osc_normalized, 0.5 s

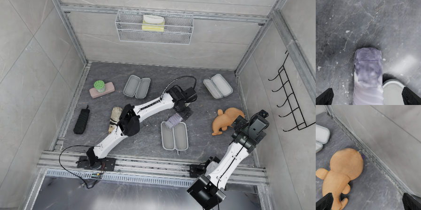R 197 -469 202, 58 -49 -65, -64 -77 1, 93. L 321 -147 87, 24 -20 -95, -68 -73 -1, 93. Camera -180 -24 985, 51 2 -86, 7 -100 2

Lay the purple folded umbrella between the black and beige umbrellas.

[0.000, 0.000, 0.000, 0.000, 0.000, 0.000, -1.00, 0.038, -0.036, -0.298, -0.003, 0.004, 0.000, -1.00]
